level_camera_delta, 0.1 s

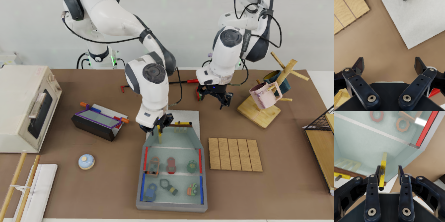R -33 778 446, -1 100 0, -95 0 -31, 35. L 208 748 569, 1 100 0, -84 1 55, 88. Camera 886, 1 82 58, 100 -1 0

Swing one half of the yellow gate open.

R479504505500527500499 L499484477500527501500
